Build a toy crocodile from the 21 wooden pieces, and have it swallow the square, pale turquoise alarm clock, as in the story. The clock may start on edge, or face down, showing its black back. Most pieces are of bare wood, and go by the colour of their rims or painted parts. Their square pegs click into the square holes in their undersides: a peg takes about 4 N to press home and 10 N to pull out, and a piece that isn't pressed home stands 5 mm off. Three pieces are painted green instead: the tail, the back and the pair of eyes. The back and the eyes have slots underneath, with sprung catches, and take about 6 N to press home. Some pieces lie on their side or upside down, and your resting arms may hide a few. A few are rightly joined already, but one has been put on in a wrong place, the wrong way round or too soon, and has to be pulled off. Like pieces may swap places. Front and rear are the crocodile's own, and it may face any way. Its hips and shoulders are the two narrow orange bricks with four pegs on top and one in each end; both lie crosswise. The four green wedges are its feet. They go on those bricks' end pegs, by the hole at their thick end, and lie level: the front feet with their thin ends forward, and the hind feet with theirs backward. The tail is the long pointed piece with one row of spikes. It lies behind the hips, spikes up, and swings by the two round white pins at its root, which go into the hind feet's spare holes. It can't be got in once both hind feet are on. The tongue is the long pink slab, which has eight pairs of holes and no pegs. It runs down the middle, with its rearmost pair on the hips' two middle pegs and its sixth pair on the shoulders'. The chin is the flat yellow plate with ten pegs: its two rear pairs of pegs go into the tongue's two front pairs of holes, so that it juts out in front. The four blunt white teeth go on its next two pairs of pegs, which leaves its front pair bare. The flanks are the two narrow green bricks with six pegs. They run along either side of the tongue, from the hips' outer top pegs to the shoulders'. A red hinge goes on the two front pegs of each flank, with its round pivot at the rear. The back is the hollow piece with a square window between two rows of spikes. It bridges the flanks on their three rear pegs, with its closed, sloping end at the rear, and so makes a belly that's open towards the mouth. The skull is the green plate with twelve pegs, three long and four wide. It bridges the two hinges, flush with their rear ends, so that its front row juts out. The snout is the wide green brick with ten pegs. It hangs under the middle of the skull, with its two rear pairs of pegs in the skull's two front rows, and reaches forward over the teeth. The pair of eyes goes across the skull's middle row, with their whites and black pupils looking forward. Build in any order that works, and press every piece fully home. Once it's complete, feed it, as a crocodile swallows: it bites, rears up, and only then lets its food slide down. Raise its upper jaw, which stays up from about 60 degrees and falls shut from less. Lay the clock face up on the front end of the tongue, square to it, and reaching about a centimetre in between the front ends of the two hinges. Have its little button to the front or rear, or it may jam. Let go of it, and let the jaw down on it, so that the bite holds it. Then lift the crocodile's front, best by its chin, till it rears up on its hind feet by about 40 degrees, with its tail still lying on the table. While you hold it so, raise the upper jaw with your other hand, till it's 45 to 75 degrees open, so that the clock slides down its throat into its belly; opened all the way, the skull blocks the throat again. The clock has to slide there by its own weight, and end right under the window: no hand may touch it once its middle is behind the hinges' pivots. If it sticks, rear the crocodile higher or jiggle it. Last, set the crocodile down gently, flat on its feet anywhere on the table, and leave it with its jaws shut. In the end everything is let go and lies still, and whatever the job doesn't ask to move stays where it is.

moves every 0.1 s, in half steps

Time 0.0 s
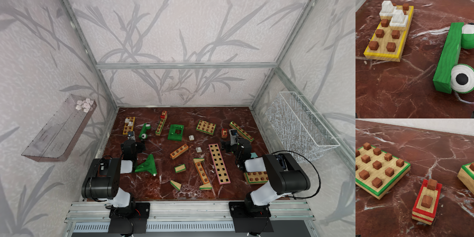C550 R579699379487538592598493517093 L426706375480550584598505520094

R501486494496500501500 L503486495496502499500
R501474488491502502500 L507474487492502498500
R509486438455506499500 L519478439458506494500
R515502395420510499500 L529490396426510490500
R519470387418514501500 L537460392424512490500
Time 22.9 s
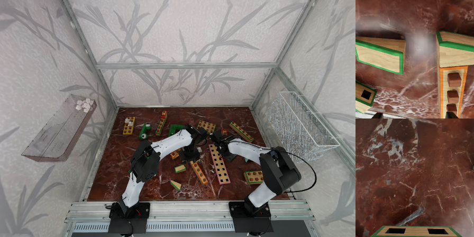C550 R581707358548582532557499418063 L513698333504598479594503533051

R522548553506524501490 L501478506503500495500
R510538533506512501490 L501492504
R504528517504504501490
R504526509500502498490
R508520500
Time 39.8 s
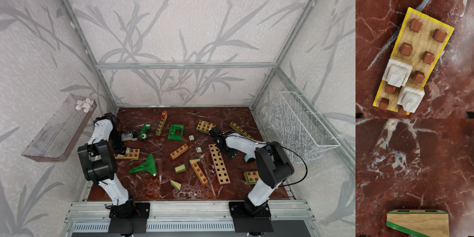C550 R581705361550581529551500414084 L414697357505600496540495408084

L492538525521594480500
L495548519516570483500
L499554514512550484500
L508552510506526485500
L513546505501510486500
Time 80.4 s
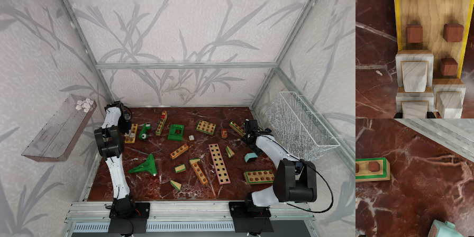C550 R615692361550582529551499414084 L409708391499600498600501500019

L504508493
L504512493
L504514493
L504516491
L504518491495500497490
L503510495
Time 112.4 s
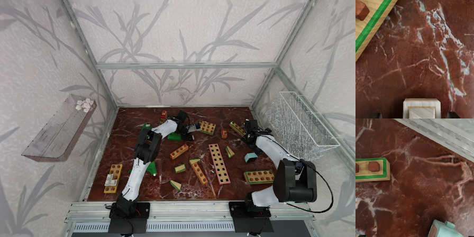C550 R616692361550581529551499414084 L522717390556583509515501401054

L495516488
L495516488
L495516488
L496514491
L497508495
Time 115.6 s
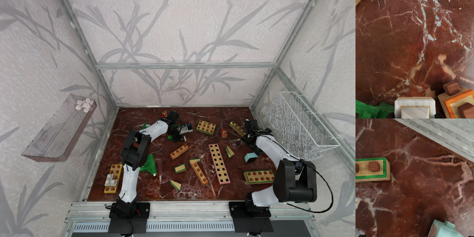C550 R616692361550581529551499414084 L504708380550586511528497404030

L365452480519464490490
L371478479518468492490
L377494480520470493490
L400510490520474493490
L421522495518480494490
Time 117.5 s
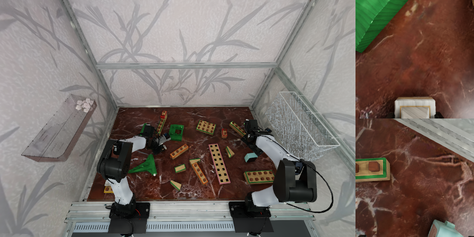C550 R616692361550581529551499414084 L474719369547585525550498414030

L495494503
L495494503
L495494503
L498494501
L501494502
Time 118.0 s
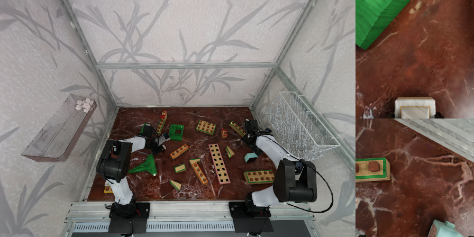C550 R616692361550581529551499414084 L473719369546584527551499414030

L504494501
L504494501
L504494501
L504496499
L504498499
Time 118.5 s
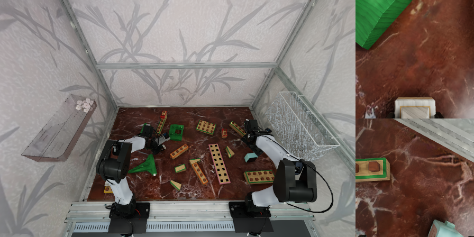C550 R616692361550581529551499414084 L473718369546584527551499414030

L504498499
L504498499
L500502500
L495508503498498501490
L495506503498498501522
L498506501498498501522
L498506501500498500520
L497506503
L497506503
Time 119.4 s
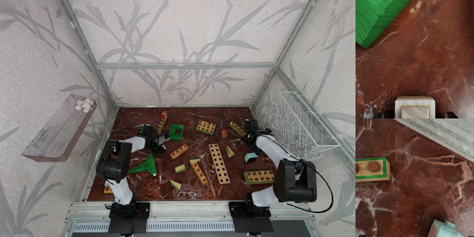C550 R616692361550581529551499414084 L473718369546585527552499414051

L497506503
L497506503
L494494501
L490484498
L481466483490500508500
L475448467480498514500
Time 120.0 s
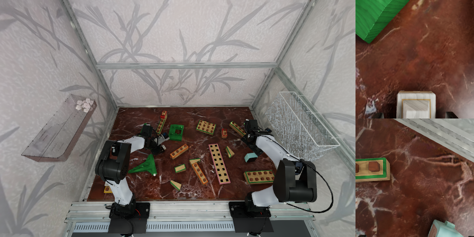C550 R616692361550581529551499414084 L471717368545586525553497415051

L471442460468498531500
L468446453458496547500
L469458449450498560495
L473468442445500567495
L482480456449504566494
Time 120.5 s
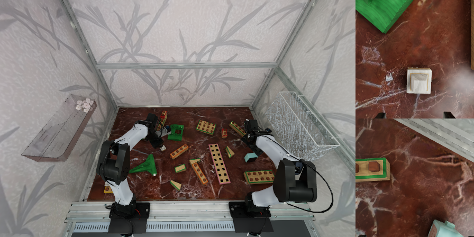C550 R616692361550581529551499414084 L469703369521597512554499416047

L487484470456504563500
L497494485470506548500
L507504498481506535500
L502518490487504521500
L502526490489504512500
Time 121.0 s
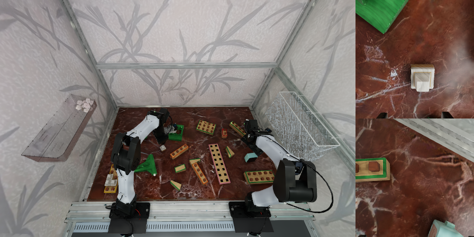C550 R616692361550581529551499414084 L472701371500600502551502414045

L499520487492502508500
L501516488492502506500
L501514488493502504500
L501514488493502504500
L501514488493502504500
L501514488493502504500
L500514490493502504500
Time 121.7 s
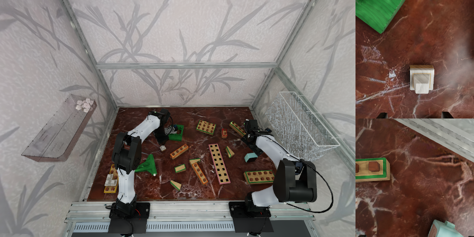C550 R616692361550581529551499414084 L472703371499600501551502414045

L498510489493502504500
L498504493
L497498495
L500494500
L501494502
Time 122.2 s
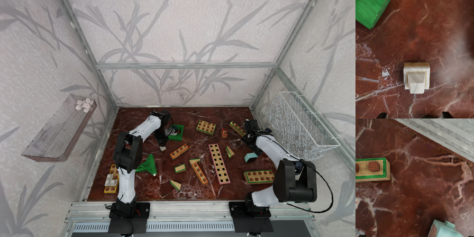C550 R616692361550581529551499414084 L472704369497600498551500414045

L501494504
L501496504
L501498502
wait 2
L504508509505500497500
L507520514507498496500
L507536512507498496500
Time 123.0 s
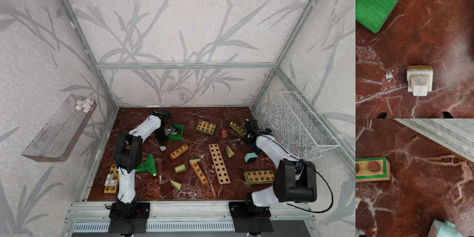C550 R616692361550581529551499414084 L472704371498600500551501414045

L505552505
L502556500
L502556499500498500500
L499546496498498500500
L498538491496498501500
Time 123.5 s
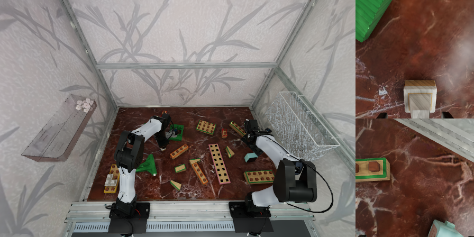C550 R616692361550581529551499414084 L472712370498600500551501414045

L498526491
L498520493
L498516493
L498516493
L498516493
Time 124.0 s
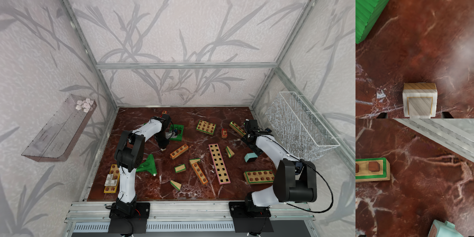C550 R616692361550581529551499414084 L472713370498600500551501414045

L498516493
L499512494
L500506498
L500502500
hold
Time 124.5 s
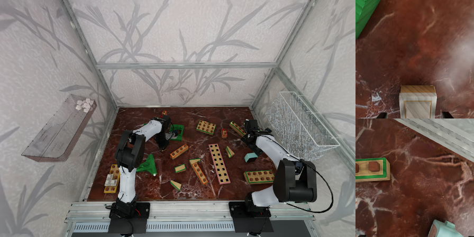C550 R616692361550581529551499414084 L472715369497600499551500414045

hold
L500500498498500500460
L500500498498500500460
L500500498500500500476
L500498498500500500482
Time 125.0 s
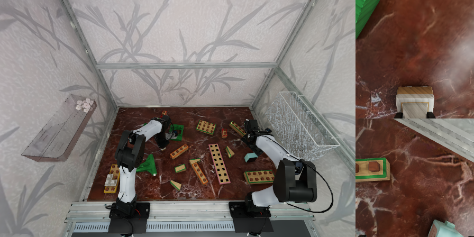C550 R616692361550581529551499414084 L472715369497600499551500414019

L500498498500500500482
L500498498500500500482
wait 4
L500490500
L500480500
L492458492498496500490
L482436481496490501490
L459412467498476500490
L439392456502464499490
L411394441507452498490
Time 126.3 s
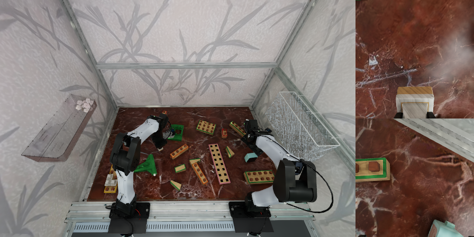C550 R616692361550581529551499414084 L466705364497600496560499420019

L394410429504446499490
L384442418502444499490
L384462418502446499490
L381478414502446500490
L383484414502448499490
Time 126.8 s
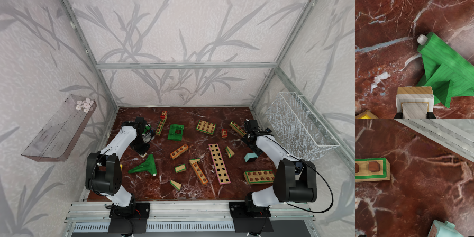C550 R616692361550581529551499414084 L443696347498600496585500447019

L382490418504450499490
L382494420506450499490
L383502424508452502490
L384512427510456502490
L394522437510460502490
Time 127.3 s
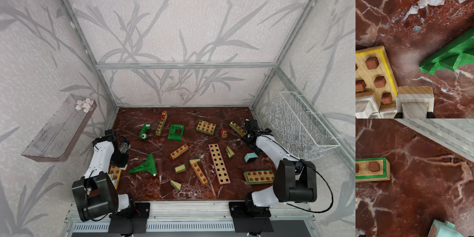C550 R616692361550581529551499414084 L418698328499600496599500485019

L403530450509466504490
L433530471509478504490
L456528485509488504490
L478520497507496504490
L489512502506500501490
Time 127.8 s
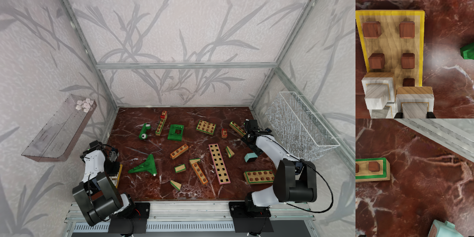C550 R616692361550581529551499414084 L409705320500600496600500502019

L491504504
L492498506
L492496506
L492496506
L492496506
L493496504
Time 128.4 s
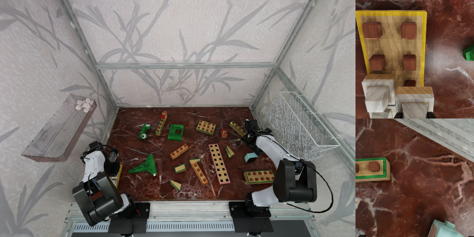C550 R616692361550581529551499414084 L408706320500600497600500502019

L495496505
L497496505
L497496503
L497496503
L498496501
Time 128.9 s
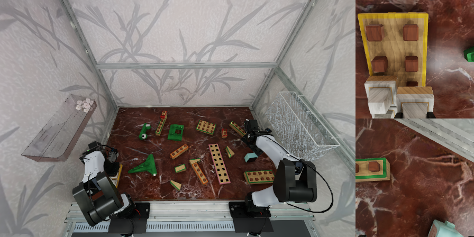C550 R616692361550581529551499414084 L408706320500600498600500501019

hold
hold
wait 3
L499502504
L499506506
L499510504
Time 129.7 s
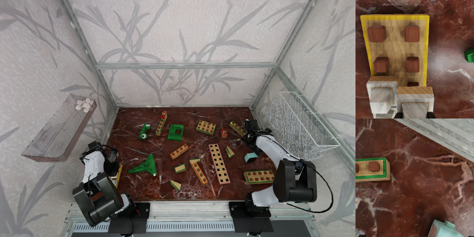C550 R616692361550581529551499414084 L408705321499600499600501501019

L500516502
L502518499
L505520495
L506518491495502497490
L504516491495502497490
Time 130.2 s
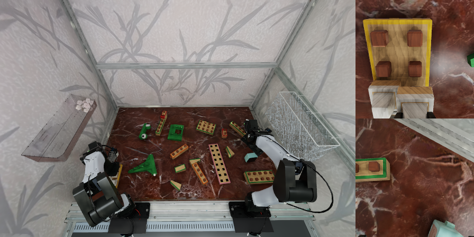C550 R616692361550581529551499414084 L407706321499600500600501501019

L501514488495502497490
L498514483492502498490
L496514481492500498490
L496514481492500498490
L496514481492500498490
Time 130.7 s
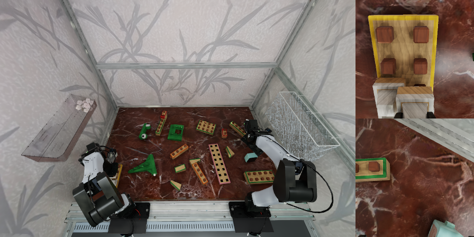C550 R616692361550581529551499414084 L406706320498600500600502501019

L500514484492500498490
L501516486492502498490
L503518486492500498490
L504520484492500498490
L506520485492500498490
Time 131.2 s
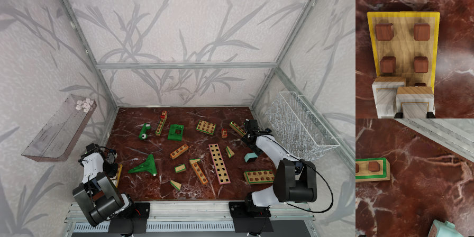C550 R616692361550581529551499414084 L406707320499600500600501501019

L503518486492500498490
L503516488492500498490
L506518485490500498490
L507522481488500497490
L513530489491500496490
L517538496493502494490
L522544487490500491490
L526550479486500488490
L531556473482500488490
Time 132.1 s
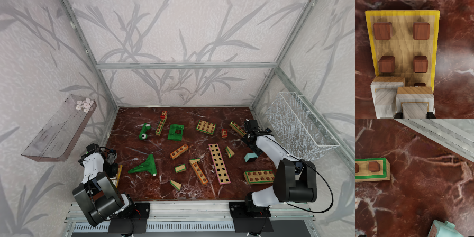C550 R616692361550581529551499414084 L406707320498600500600502501019

L535562465479500485490
L535558467481500485490
L532554469483500486490
L532554469483500486490
L532554469483500486490
L526546479486500488490
L519536488492500492490
L514528495496500493490
L510522500497500495490
L511526498496500493490
L511526498496500493490
L511528498496500493490
L513526499496500493490
L513526499496500493490
L513528499496500493490
L511528498496500493490
L511526498496500493490
L513528499496500493490
L513526499496500493490
L511526498496500493490
L511528498496500493490
L513528499496500493490
L511522498496500493490
L511518498495500495490
L507506498497500495490
L504494499499500498490
L504486499
L501478502
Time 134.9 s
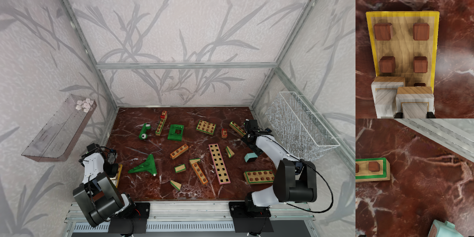C550 R616692361550581529551499414084 L406707320498600500600502501019

L500478502500500500490
L502484500
L505492497
L507498498
L510502500497500497490
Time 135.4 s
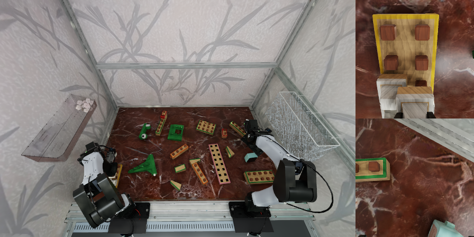C550 R616692361550581529551499414084 L406705320497600500600503501019

L512504503497500495490
L512506503495500495490
L514508503495500495490
L512508503495500495490
L510506500497498495490
L508506500
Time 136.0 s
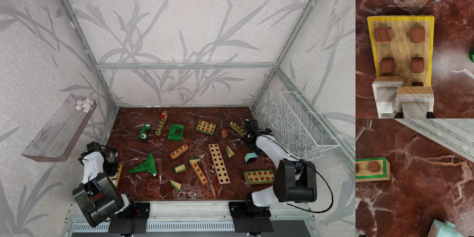C550 R616692361550581529551499414084 L406705321499600500600501500019

L508504500
L506504499
L506504499
L506504499
L506504499
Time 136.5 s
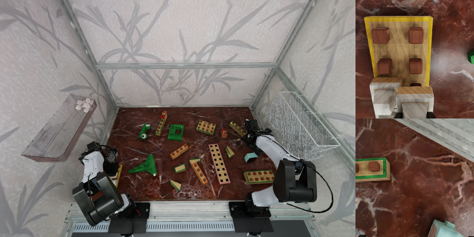C550 R616692361550581529551499414084 L407706321500600500600500501019

L504502499
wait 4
L500502500
L500504498
L501506496
L501506496
L501506496
L501506496
L501506496
L501504496
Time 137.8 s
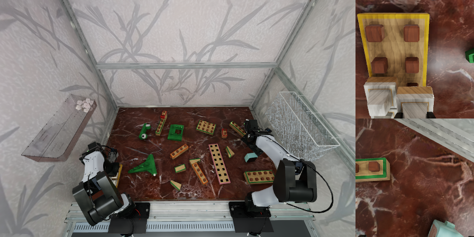C550 R616692361550581529551499414084 L408706320501600498600499501019

hold
hold
hold
hold
hold
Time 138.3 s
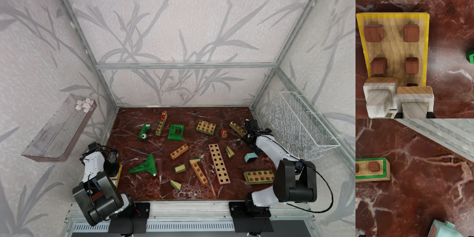C550 R616692361550581529551499414084 L408707320500600499600500501019

hold
hold
L500504502502502499490
L499506504504502499490
L500508502
L500508502
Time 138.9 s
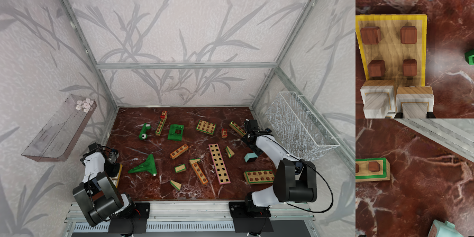C550 R616692361550581529551499414084 L408708320501600500600499500019

L498506500
L496502499500500500490
L493500496
L489500493498500501490
L486500490
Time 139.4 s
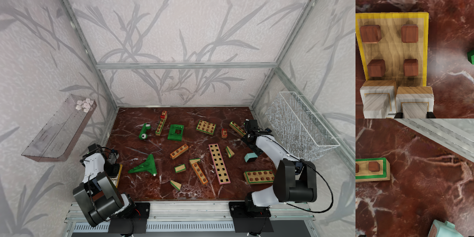C550 R616692361550581529551499414084 L408708320501600500600499500019

L484500488
L486500490
L489500493497498503490
L493502494
L493504494
L494506492
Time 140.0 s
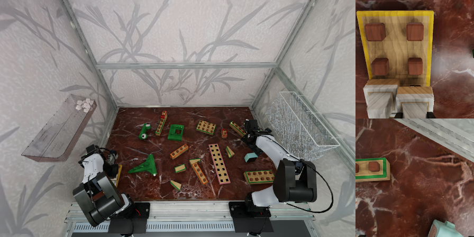C550 R616692361550581529551499414084 L407708319501600500600499500019

L496508491496498501490
L496506491
L496504493
L497506489494498501490
L499510485492498498490
L504518493494498499490
L511526498495500497490
